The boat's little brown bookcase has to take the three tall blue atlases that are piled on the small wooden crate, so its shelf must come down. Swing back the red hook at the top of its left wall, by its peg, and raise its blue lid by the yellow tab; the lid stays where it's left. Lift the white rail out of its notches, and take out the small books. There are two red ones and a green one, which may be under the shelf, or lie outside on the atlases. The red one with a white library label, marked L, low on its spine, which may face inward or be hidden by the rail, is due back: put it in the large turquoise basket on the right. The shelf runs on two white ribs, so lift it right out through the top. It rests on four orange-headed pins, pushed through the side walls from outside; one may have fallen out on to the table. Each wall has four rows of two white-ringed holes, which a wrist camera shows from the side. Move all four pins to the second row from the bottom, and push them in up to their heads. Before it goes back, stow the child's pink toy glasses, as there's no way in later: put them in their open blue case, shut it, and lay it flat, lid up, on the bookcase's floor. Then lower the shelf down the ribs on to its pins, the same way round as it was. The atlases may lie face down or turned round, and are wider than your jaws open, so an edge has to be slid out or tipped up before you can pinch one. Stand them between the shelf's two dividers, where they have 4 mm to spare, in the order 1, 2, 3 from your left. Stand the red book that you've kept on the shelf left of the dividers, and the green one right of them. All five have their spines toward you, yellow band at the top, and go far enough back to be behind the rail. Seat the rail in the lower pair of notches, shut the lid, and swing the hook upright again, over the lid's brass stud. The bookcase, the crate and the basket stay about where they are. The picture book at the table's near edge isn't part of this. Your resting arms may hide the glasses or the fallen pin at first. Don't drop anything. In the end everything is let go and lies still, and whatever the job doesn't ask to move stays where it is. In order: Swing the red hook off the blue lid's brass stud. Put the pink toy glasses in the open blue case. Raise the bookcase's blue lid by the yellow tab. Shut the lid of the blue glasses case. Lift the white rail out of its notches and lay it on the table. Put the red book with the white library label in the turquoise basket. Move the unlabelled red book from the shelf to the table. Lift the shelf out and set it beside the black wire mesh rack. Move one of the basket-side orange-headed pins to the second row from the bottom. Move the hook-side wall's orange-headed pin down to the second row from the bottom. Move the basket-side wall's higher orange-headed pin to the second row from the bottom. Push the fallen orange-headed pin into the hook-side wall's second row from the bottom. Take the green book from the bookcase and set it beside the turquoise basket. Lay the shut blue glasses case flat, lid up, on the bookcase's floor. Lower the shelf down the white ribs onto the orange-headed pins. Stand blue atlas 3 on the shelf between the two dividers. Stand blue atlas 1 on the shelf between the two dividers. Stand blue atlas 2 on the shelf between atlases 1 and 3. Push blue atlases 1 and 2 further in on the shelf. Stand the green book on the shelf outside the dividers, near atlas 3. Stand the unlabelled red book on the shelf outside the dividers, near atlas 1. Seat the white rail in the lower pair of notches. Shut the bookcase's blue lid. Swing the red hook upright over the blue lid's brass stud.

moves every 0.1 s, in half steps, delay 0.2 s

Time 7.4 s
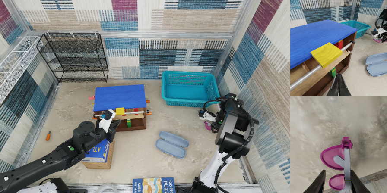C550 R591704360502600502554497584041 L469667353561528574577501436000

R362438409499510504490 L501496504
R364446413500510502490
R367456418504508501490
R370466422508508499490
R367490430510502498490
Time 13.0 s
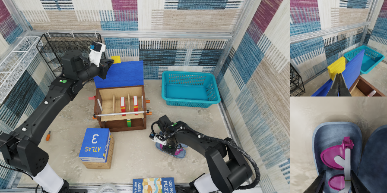C550 R531714335505600508542491590041 L461618404562518576577501437000

L500504502
L500504502
L500504502
L500504502
L500504502
L500504502
L500504502
L500504502
L500504502
L500504502
L500504502
L500504502
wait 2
R500500500500500500514 L497534482496492525514
R500500500500500500507 L492564465496484547507
R501470494498500500506 L486598427492478578508
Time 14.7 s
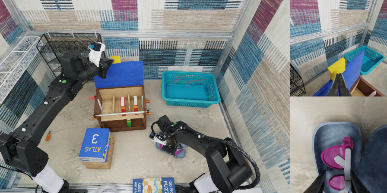C550 R531714335505600508542490590046 L460619404560521577578504438005

R502440486496502499500 L485610395492480599500
R502410488493520505494 L480610376492486613513
R503394493490536512494 L471614371491490619510
R506412499479564518485 L468626376488496624511
R510436498465586522488 L466636378484502624506
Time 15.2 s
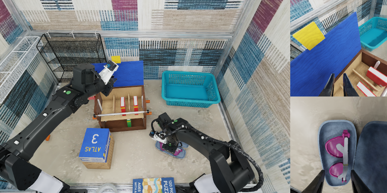C550 R530704335503600508547492588042 L463636385539548579570540441019

R515452506459598523481 L468640390479510623500
R514458512457600523487 L471640399477516619500
R514462524459600523483 L478620429480516601500
R514464534459602523489 L488614453480516586500
R517478542457602521488 L478586487485506557500
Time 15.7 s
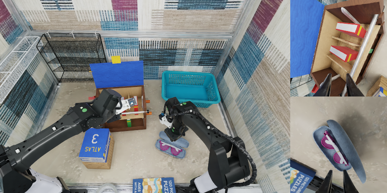C550 R533693342490599492587513548012 L466660364508570571524567430025

R520490545455600520494 L467556509493500532500
R520502545454596518500 L467526509499496516500
R517508544456592515500 L475512508500496512500
R514512534460578513500 L486502502501498508500
R510514527463566512500 L490502500501498508500
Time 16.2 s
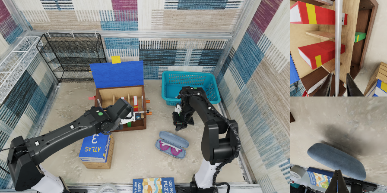C550 R539694356471593480594525478000 L464671364496575566508566425025

R504512512471546509500 L488502500501498508500
R500510500477530508500 L488502498499496508500
R497500494485516507500 L488504498499498508500
R497492494491510506500 L489504498499498506500
R497490496493508505500 L493504497
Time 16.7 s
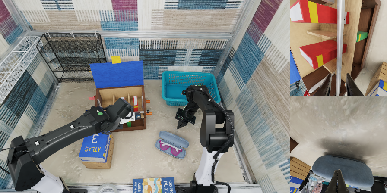C550 R540699359464590475586522454000 L464671364495574567507567426025

R499490496495506505500 L495506495
R499490496495506505500 L497506496
R499490496495504505500 L500504498
R499492496495504505500
R499496496
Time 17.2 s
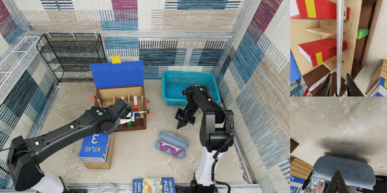C550 R540698359463589474585522452000 L462671364493574567506567426025

R499498496
hold
hold
hold
hold
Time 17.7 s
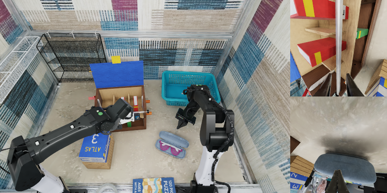C550 R540697359461588473584522450000 L462671364493574567506567426025

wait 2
R496518488 L503514518
R492534475504500499500 L504528538503502495500
R480522451502500500500 L501538542502500498500
R468494440504500499500 L498542537
R461472448514500500500 L504526524
R457472448516500501500 L508512513501504496500
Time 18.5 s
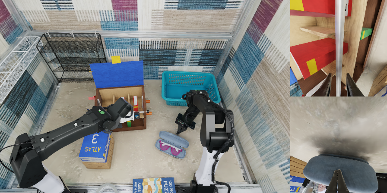C550 R539702351461586468583518448000 L461677368490574566507567426025

R461496446512500502500 L510502509501504496500
R463516449511500502500 L509500505
R466538455511500502500 L509502505
R470548462512500502500 L509500505
R480546479510500500500 L507502503
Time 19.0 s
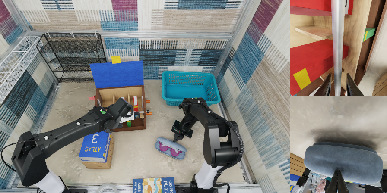C550 R532701338461587471584521450000 L461678369491574567506567426025

R487542494508500501500 L504502501
R491526508510500500500 L500502502500502498475
R493518509508498501500 L498502500500500500475
R495516509510498500500 L498502498498500500491
R497516509510498500500 L497504496498500500490
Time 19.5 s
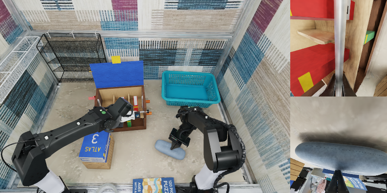C550 R530706334460587470583520448000 L462678370493574567507568427010

R497516509510498500500 L497504496498500500490
R504500510508496499500 L495504497
R512482512508496499500 L498502498
R513478518510496498500 L495486497
R513476518510496498500 L493470495496500503490
R510486509506494499500 L496460499
R508492501504494497500 L498452500500498500490
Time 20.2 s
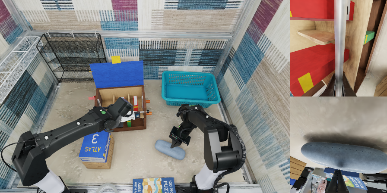C550 R531704337459587473582522448000 L462677370493575566506566425010

R506496497504494497500 L503460504
R506498499504494497500 L502474502
R506498499506494497500 L502480502
R506498499506494497500 L503480504
R506498499506496497500 L505478505
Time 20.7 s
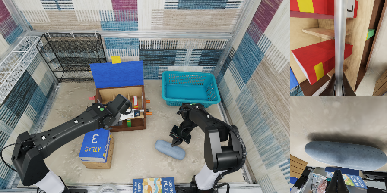C550 R531703337460587472583522448000 L461674369492576565505565425010

R504498499 L505480505
L503482506506500499490
L503482506506500499490
L503482506506500499490
L501482506506500499490
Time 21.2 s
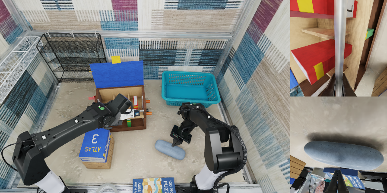C550 R532703337461588474584522450000 L462674369492576564506565424010

R500504498 L501482506508500499490
L499484506506500501490
L499484506506500501490
L499484506506500501490
L499486506506500501490
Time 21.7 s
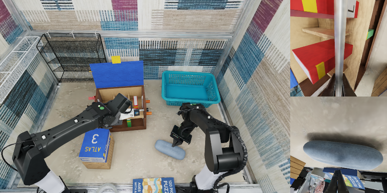C550 R532703336461588473584522450000 L462674370492576564507565424010

L499486506506500501490
L500488500506500501490
L499488492506498499490
L500490486506498499490
L499494480506498499490
L499494470506498501490
L496496464
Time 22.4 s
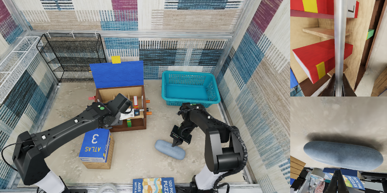C550 R532703337461588474584522450000 L462674369492576564507565424010

L497496458
L495498456504500499490
L488498465
L484498474
L479500481
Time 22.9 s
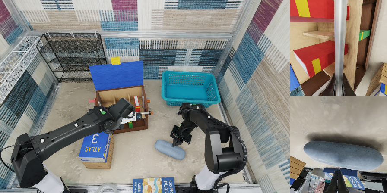C550 R532703337461588474584522450000 L465673364495575566506566425010

L479500483501494504490
L477500483501494504490
L477500483501494504490
L477502485501496504490
L480504487499496506490
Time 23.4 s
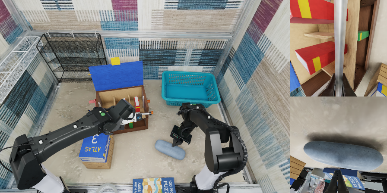C550 R532703337461588474584522450000 L465673363496574567507567426010

L481506493497496507490
L483508497497496509490
L484508499497498509490
L488506500497498507490
L492506499
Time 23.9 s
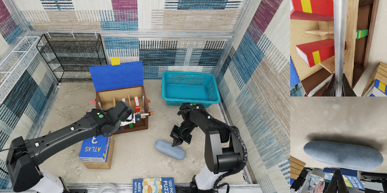C550 R532703337461588474584522450000 L464672362495574567508567426010

L496504499
hold
hold
hold
L503502504
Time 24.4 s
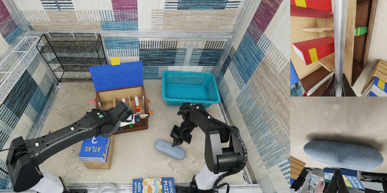C550 R532703337461588474584522450000 L463673361493575566507566425010

L505500503
L505500503
L505500503
L504500512502506500490
L503498518502512498490
L500498522502516500490
L494498525501518496490
L492496526503516493490
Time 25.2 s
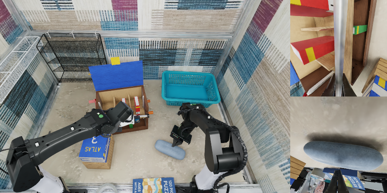C550 R532703337461588474584522450000 L461673362492575565503566425010

L492492524504514489490
L503492518504512487490
L510492515504510487490
L514492514504508487490
L516492514504506485490
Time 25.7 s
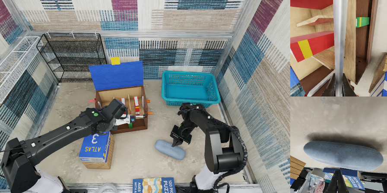C550 R532703337461588474584522450000 L457674364492575565498565424010

L518490513504506485490
L518490513506506485490
L518490511506504485490
L520492511506504487490
L520492511504504489490
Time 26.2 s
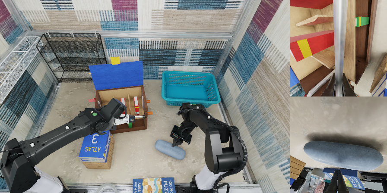C550 R532703337461588474584522450000 L457674364494575565498565424010

L520494509505504491490
L521494507503504491490
L523494506503504491490
L521494505503504491490
L522494513503508491490
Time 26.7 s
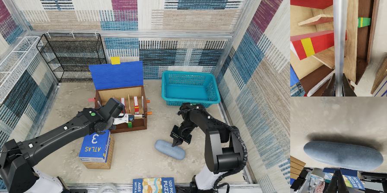C550 R532703337461588474584522450000 L456674365495575566498566425010

L523494519503514491490
L523494519503514491490
L527494514503512491490
L528494508503510493490
L527494504503508493490
L518498499503504495490
L511500494504500497490
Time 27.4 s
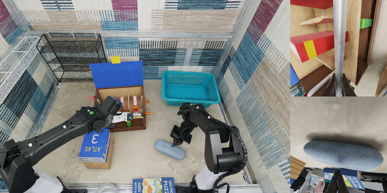C550 R532703337461588474584522450000 L455674367496575566497566425010

L507502491
L504506485502498500490
L504506485
L504508485
L504508485
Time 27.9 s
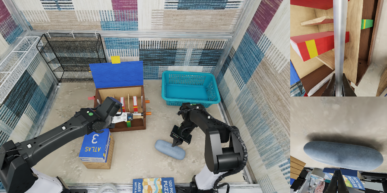C550 R532703337461588474584522450000 L455673367497573568498568427010

L504508485
L504508485
L504508485
L502508486
L500508488
L496508490
